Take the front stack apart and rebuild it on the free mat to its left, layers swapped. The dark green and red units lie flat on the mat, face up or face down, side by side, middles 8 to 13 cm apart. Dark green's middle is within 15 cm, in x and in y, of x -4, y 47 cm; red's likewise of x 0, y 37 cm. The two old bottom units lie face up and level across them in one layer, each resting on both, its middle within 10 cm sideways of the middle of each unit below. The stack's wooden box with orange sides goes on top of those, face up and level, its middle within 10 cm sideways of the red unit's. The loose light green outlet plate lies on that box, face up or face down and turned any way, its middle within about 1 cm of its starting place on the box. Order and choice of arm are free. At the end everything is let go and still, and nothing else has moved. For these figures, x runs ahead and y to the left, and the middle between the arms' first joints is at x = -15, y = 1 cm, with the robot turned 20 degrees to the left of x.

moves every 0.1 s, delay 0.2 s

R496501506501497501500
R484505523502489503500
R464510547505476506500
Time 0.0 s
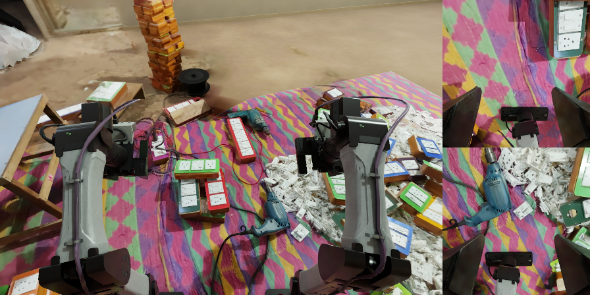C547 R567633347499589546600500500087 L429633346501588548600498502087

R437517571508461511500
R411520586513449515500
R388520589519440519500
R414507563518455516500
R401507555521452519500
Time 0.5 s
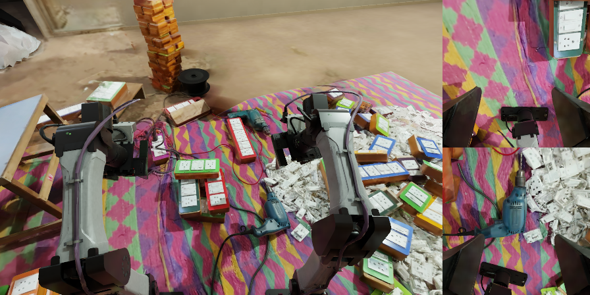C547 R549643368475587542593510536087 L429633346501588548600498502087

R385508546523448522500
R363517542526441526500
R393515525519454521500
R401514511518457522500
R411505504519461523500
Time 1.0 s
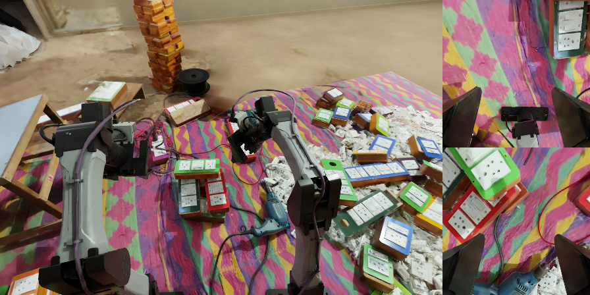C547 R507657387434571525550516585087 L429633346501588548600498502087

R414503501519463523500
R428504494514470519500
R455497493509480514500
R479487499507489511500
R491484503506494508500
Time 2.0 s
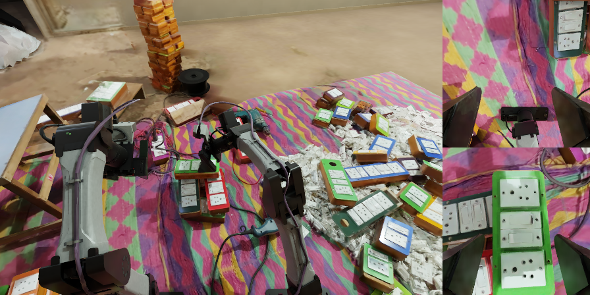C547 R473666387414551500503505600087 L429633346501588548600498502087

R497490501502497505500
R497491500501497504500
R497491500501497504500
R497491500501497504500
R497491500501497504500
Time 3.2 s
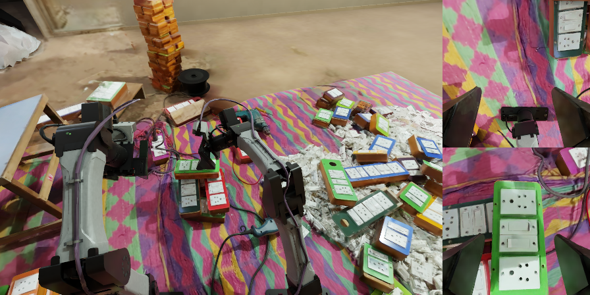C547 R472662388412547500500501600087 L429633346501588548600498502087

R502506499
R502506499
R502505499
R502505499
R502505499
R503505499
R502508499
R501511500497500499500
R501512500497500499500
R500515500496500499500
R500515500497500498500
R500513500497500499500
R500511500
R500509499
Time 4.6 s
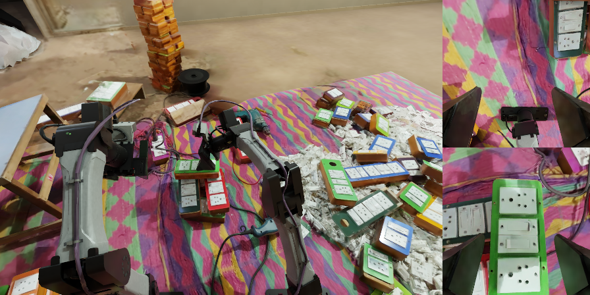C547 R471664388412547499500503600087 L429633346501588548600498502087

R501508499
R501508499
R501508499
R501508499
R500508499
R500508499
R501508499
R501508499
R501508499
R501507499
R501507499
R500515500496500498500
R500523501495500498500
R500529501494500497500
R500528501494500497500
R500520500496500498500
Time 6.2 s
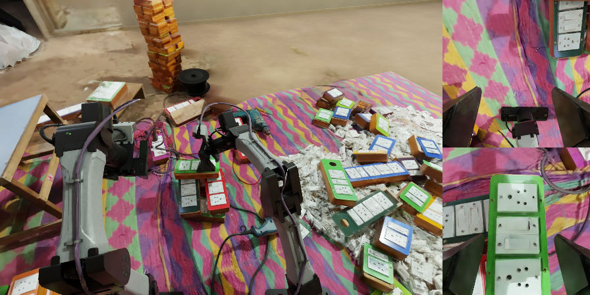C547 R471669389412548497500506600087 L429633346501588548600498502087

R501517499496500498500
R501515499497501498500
R501516499497501498500
R501517499496501498500
R501514499497501498500
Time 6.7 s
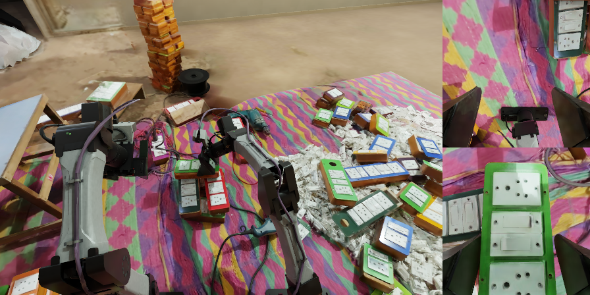C547 R471675389413549495500510600087 L429633346501588548600498502087

R501516499496501498500
R501517498496501497500
R501519498496501497500
R502518498496501497500
R502515499497501497500
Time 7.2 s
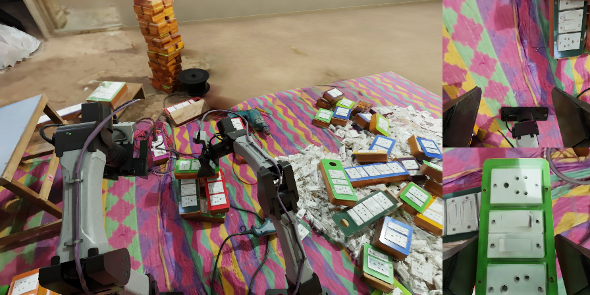C547 R471676389413549494499511599087 L429633346501588548600498502087

R502513499497501497500
R501513499497501497500
R502513499497501497500
R502513499497501497500
R502512499497501497500
R502512499497501497500
R502512499497501497500
R502512499497501497500
R502512499497501497500
R502512499498501497500
R502512499498501497500
R502510499498501497500
R501505498
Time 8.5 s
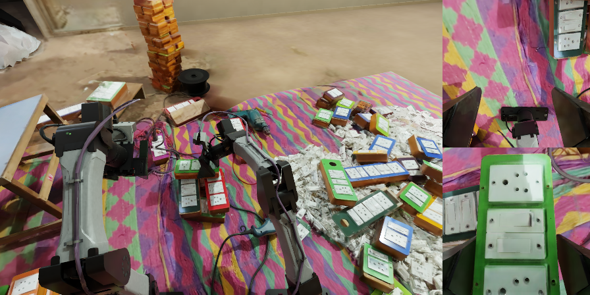C547 R471678388413549493499513599087 L429633346501588548600498502087

R502505498
R502505498
R502505498
R502505498
R502505498
R502505498
R502505498
R501505498
R501504499
R502504500
R502504500
R501504500
R501504500
R502504500
R502504500
R501504500
R501504499
R501504500499501498477
R502504500499501498477
R502504499499501499484
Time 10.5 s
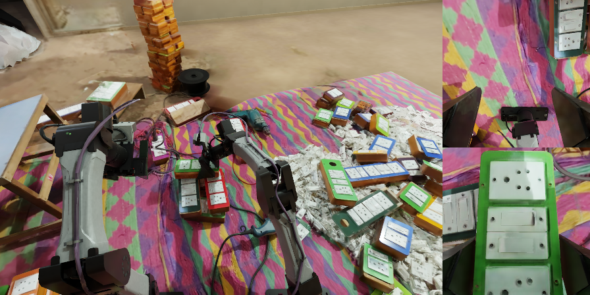C547 R471679389413550493499513599084 L429633346501588548600498502087

R502504499499501499484
R501504499499501499484
R502493497501501499490
R502482496503501500490
R503467496506501502490
R504453495509501503490
R504439495512501504490
R504434482513501506490
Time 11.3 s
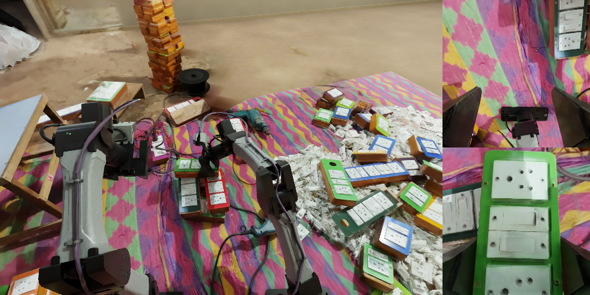C547 R471679389414550493500512599082 L429633346501588548600498502087

R503429469514500508490
R500431473514499510490
R495430481516499511490
R490441479515502511490
R492452466512506510490
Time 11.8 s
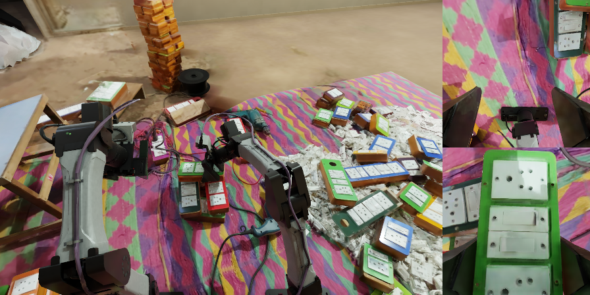C547 R476675381416554496503512599082 L429633346501588548600498502087

R492455458511509509490
R489447475514507511490
R488446480515507512490
R490451480515507512490
R494459469513508511490
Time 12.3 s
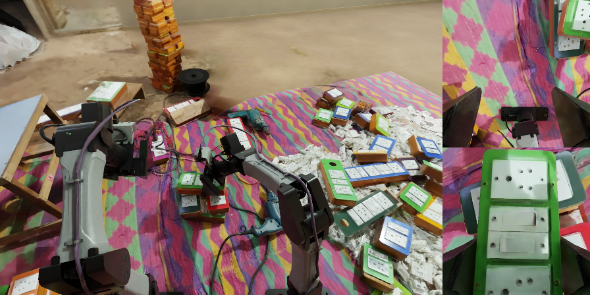C547 R478674365417556504511510599082 L429633346501588548600498502087

R490455477513506511490
R489452478514506512490 L504504502
R490455478514507512490 L508508505501499500500
R493459469513508512490 L511511507
R491456478512506513490 L508506507503498500500
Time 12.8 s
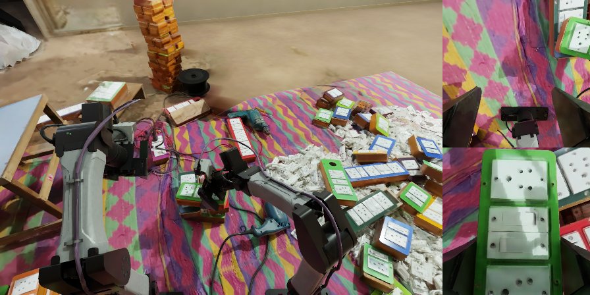C547 R479675353419558511519508598082 L429633346501588547600498502087

R490458478511507513490 L511505510505496500500
R491460478512509513490 L516509513507495500500
R492463470512509513490 L522514516507495500500
R491461477510507513490 L516508514507495500500
R491463479509508513490 L514507517508494500483
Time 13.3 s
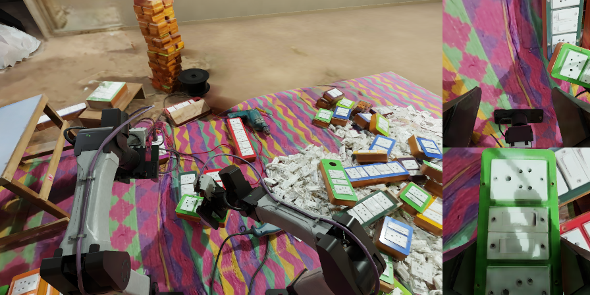C547 R480677337422560520528505596081 L436641349503590544600496501087

R492465478509510513490 L516509519509493500483
R493466469509511513490 L522516520508493500489
R492463478509509515490 L517509517508494500500
R492465481508512515490 L516508519509493500500
R494469481507515514490 L517509521510493499500
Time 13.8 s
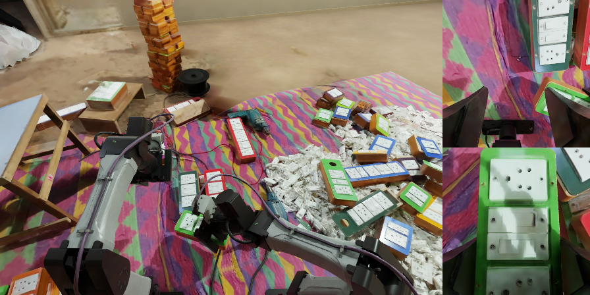C547 R481679322425561525533501594081 L445651353502590544600496503071

R493471473507516515490 L521516522509493499500
R492467482507514516490 L517510519508494499500
R493475490506512516490 L517511522508493499500
R493483494505511517490 L518517525508492499500
R493490490504509517490 L522526525507492499500
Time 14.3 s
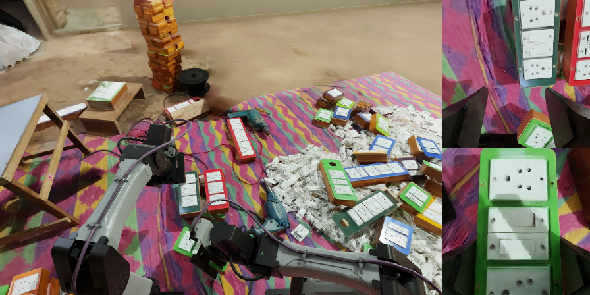C547 R482682308429562534540497591081 L453657357501587548600495507071

R486479493504506519490 L516519520505493499500
R480468502504505522490 L511515519504494499500
R476462509505505524490 L509512519503495500500
R476466508504504523490 L509516516501496501500
R478469507504504521490 L509518513500497501500
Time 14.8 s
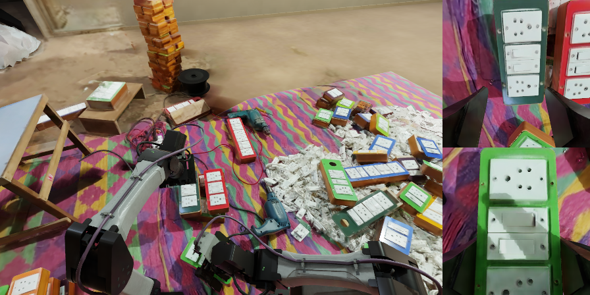C547 R487691303434565538545494589081 L460666362500586551599494511071

R478469506503503520490 L507515511500497501500
R478468506503503520490 L504509509501497501500
R479467505503502519490 L502508508501498501500
R479466505503502519490 L500508506500498502500
R479466505503502518490 L500509506
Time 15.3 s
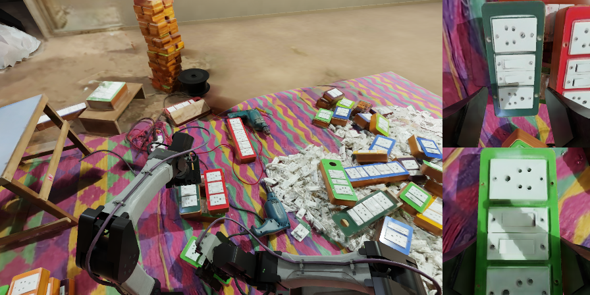C547 R486693304433563539546494588081 L463672365499588548599495513071

R480466505503502518490 L500511505499498502500
R480466505503502518490 L500511505498498502500
R480466505503502518490 L500509504
R480466505503502518490 L499506504
R480466505503502517490 L499501504
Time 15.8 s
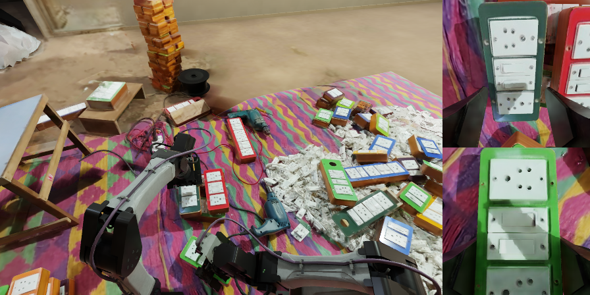C547 R486693304432562539546494588081 L463675366497589546599496513071

R481466505503502517490 L499500503
R481466505503502517490 L499500503
R480465505503502517490 L499500504
R480465505503502517490 L499500504
R480465505503502517490 L499500503
R481465505503502517490 L499500503
R481465505503502517490 L499500503
R481466505503502517490 L499500503
R481466505503502517490 L499500503
R481467504503502517490 L500500503
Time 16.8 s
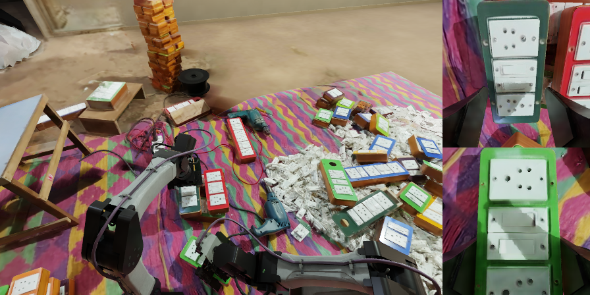C547 R486693304432562540547494588081 L463676366497589545599497513071

R482467504503502516490 L500500503
R482468504502502516490 L500500502
R482468503502501516490
R482468503502501516490
R482468503503501516490
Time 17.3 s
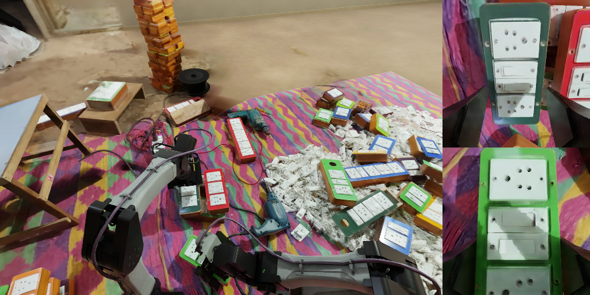C547 R485692305432561541547494588081 L463676366496589546599497515070

R483468503503501516490
R483468503503501516490
R483469503502501515490
R483469503502501515490
R483469503502501515490
R483469503502501515490
R483469503503501515490
R483470503503501515490
R485474503502501512490
R488480502502500510490
R489482501502500509490
R489482501502500509490
R490482501502500508490
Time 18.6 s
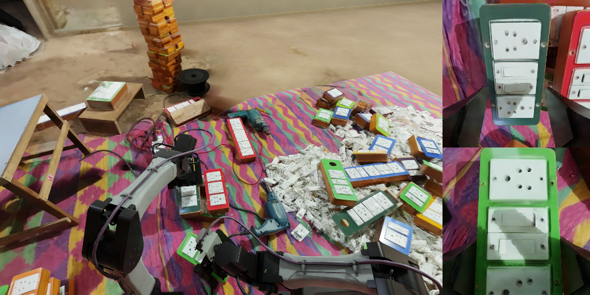C547 R484689305429556542548497587081 L463676367495589546599498515070

R490482501502500508490
R490483501502500508490
R490483501502500508490
R490483501502500508490
R490483501502500508490
R490483501501500508490
R491484501501500507490
R493487502501500506490
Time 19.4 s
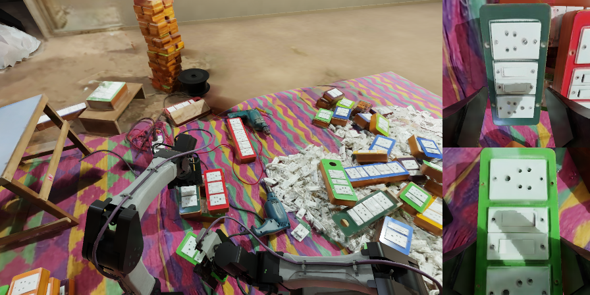C547 R483688305428555542548497587081 L463676367495589546599498515070

R495490501501500504490
R495491501501500504490
R495491501501500504490
R495491501501500504490
R496492501501500503490
R496492501500500503490
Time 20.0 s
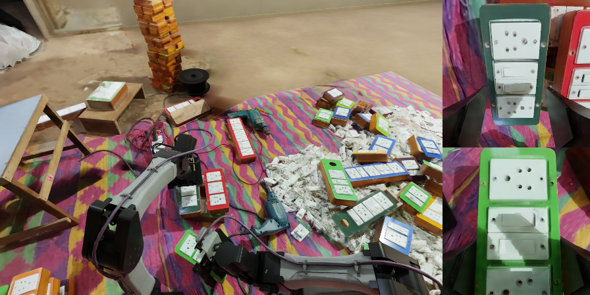C547 R482687305426552542549498587081 L463676367495589546599498515070

R496492501500500503490
R496492501500500503490 L501506501498500500500
R496493501500500503490 L501513501496500501500
R496493501500500503490 L501517500495500501500
R496493501 L501517499495500501500
R496493501 L501513499496500501500
R496493501 L501511498497500501500
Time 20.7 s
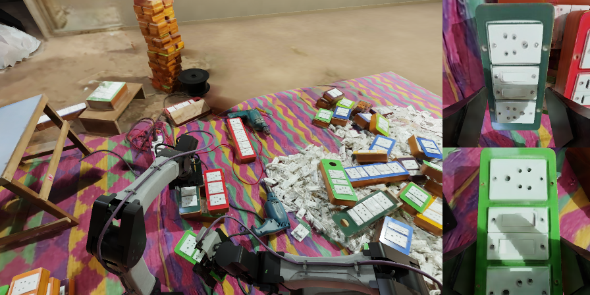C547 R482686305426552542549498587081 L463680367494590542599499515070

R496493501 L500512498496500501500
R497494501 L500513497496500501500
R497495500 L499517497495500502500
R497496500 L499521496493500502500
R498496500 L499518497494500501500
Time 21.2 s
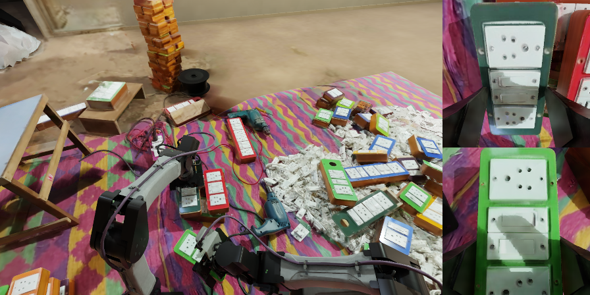C547 R482686305425551543549499587081 L463682367494591540599500515070

R498496500 L499515497496500501500
R498496500 L499515497497500501460
R498497500 L499515496497500501460
R498497500 L498516495496500501460
R498497500 L499516495496500501460
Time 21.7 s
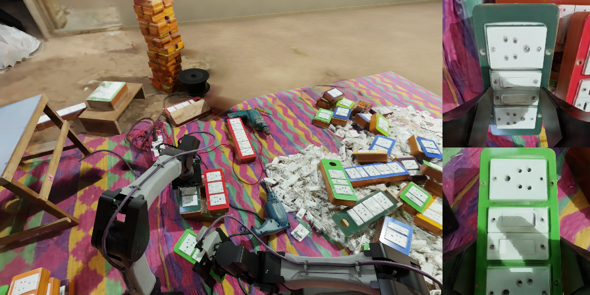C547 R482685305425551543549499587081 L463681368493591540599501515056

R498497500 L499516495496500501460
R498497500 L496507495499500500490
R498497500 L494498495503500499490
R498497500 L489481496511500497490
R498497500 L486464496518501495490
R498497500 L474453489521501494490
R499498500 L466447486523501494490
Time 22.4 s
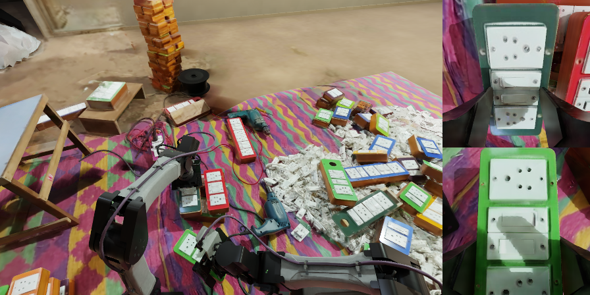C547 R481685305425551543549499587081 L463681367494590543599499515057

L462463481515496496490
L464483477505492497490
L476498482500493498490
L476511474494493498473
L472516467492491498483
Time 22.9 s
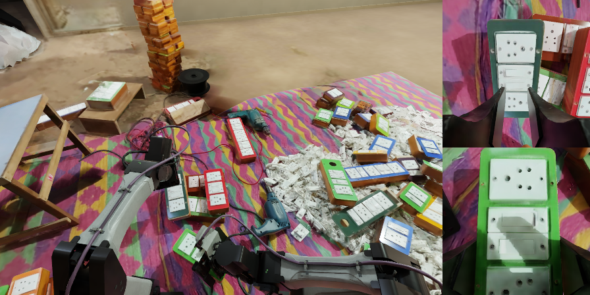C547 R481685305425550543549499587081 L448665363492579560597491524022

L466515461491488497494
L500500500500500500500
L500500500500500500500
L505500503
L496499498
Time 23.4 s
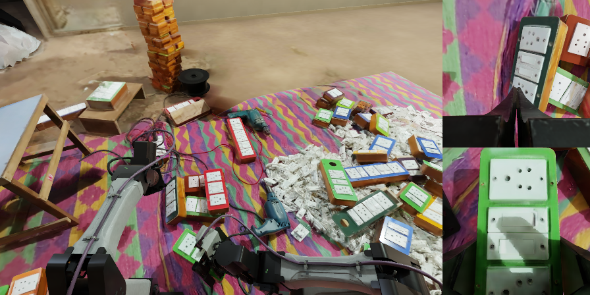C547 R481684305425550543549499587081 L439667359486581556594493534000

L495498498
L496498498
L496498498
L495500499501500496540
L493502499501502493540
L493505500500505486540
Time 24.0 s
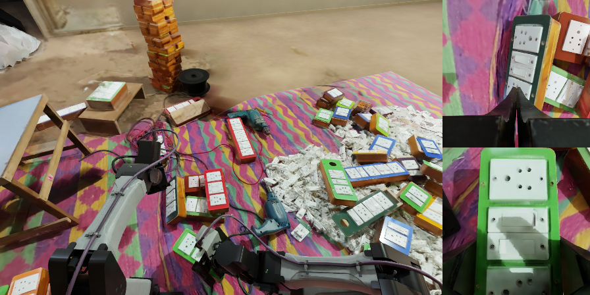C547 R481684305425550543549499587081 L440667359487582556594493533006

L496508501500509481532
L498511501499512477527
L501514502499515474512
L504514502500516472500
L507510503502517471500
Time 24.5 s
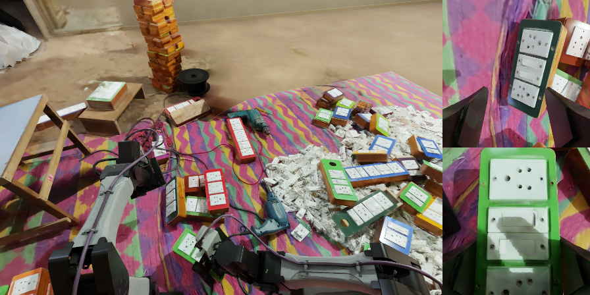C547 R481684305425550543549499587081 L433669360500583555591477535070

L509505504503517471500
L511502504504517471500
L513500502503517471500
L515501497502516470500
L517502495501514474500
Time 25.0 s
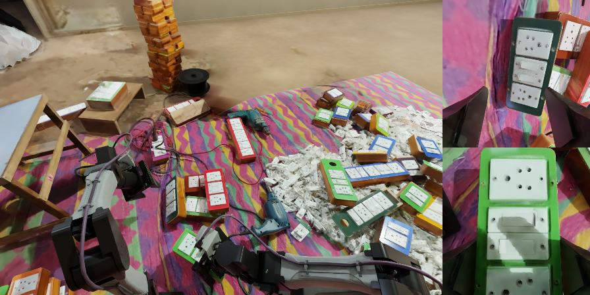C547 R481684305425550542549499587081 L429676362531579552583451526070

L518504493501512477500
L521505493501509483500
L521506495501507487500
L520506495500505490500
L519509494499504491500
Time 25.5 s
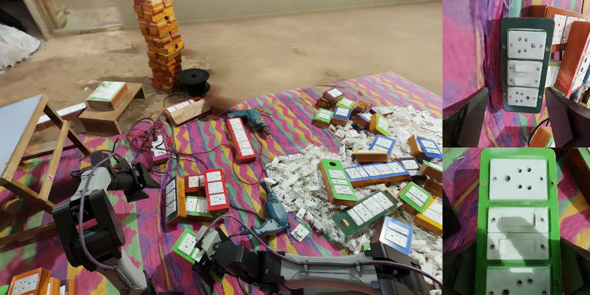C547 R481684305425550542549499587081 L430680364551570549573434518070

L519511493499504492500
L520511493499503492500
L521510494499503492500
L521509494498503492500
L520508495499503492500
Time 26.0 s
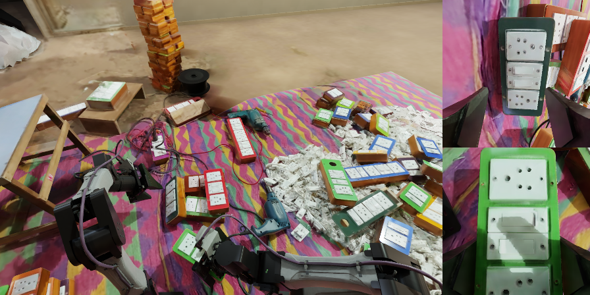C547 R481684305425550542549499587081 L432682364553569549573433516070

L518507494499502492500
L516506493498502492500
L514504492498502492500
L514503493498502492500
L514503492498502492500
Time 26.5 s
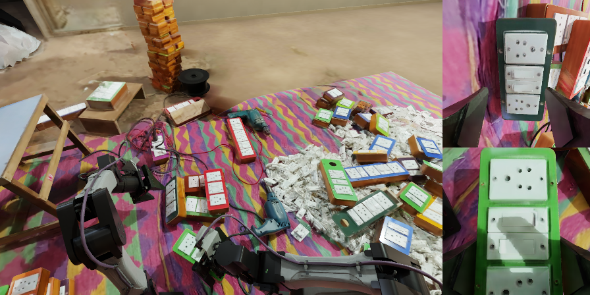C547 R481684305425550542549499587081 L433684365553569549573433515070

L514503492498502492500
L514503491498503492500
L514503491498503492500
L514503491498503492500
L514503491498503492500
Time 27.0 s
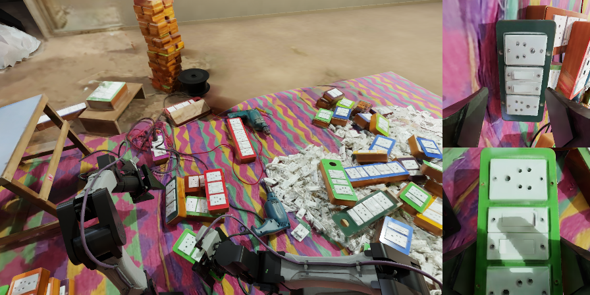C547 R481684305425550542549499587081 L433684365553569550573433515070

L514503491497503492500
L514503491498503492500
L514503491498503492500
L515503491498503492500
L514503491498503492500
L519506491497504493500
L526512493497506494500
L530515493496506494500
L525514492496505494500
L516511491496503494500
L510508491497501495500
L509507490496501495500
L510507490496501495500
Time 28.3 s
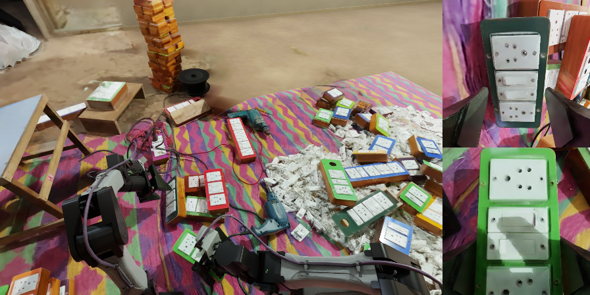C547 R481684305425550542549499587081 L439686366556569547573433512070

L509506490496501495500
L509506490496501495500
L509506490496501495500
L509506490496502495500
L509507490496501495500
L509506490496501495500
L509506490496501495500
L509507490496502495500
L509506490496502495500
L512510490496502495500
L515513491497501495500
L515514491496501495500
L516514491496501495500
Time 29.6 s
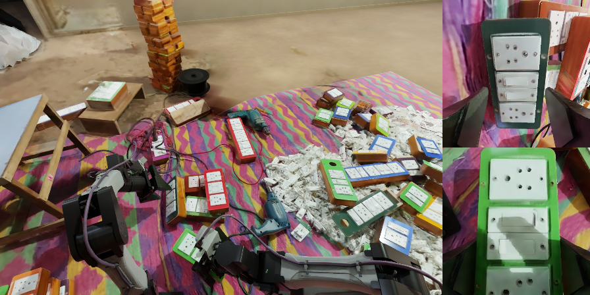C547 R481684305425550542549499587081 L439686366556568547573432512070

L515512493497501495500
L514513492497501495500
L515514491496502496500
L515514492496502496500
L514513491496502496500
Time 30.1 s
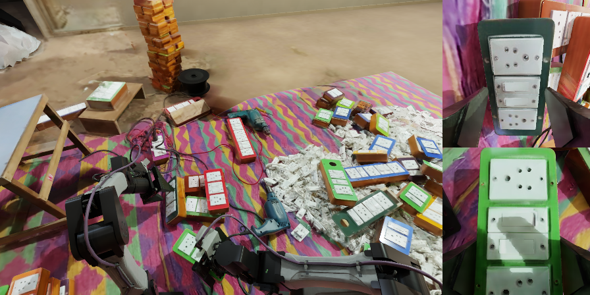C547 R481684305425550542549499587081 L442689366556568547572432512070

L512512490496501496500
L509510490496501496500
L509509490496501496500
L509508489496501496500
L510508489496501495500
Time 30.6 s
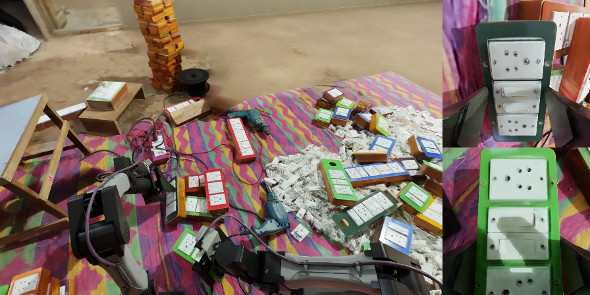C547 R481684305425550542549499587081 L443690367556568547572432512070

L510508488496502495500
L510508488496502496500
L510508488496502496500
L510508488496502495500
L510508488496502495500
L510508488496502496500
L510508488496502495500
L510508488496502495500
L509506486496502496500
L509505483496502496500
L509505482496502495500
L510505481496502496500
L512506481496502496500
L512506481496502496500
L511506481495502495500
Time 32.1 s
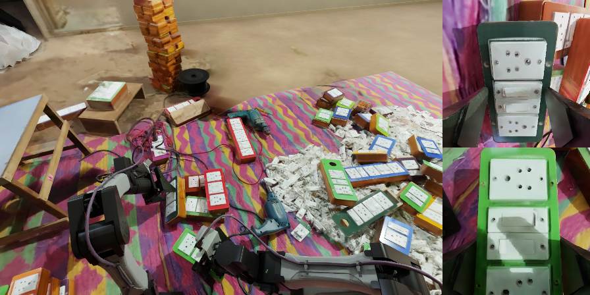C547 R481684305425550542549499587081 L443690367556568548572432512070

L511506481495502495500
L511506481495502495500
L512506481495503495500
L511506481495503495500
L511506481495503495500
L511506481495503495500
L512506481495503495500
L512506481495503495500
L511505482495502496500
L510505483495502496500
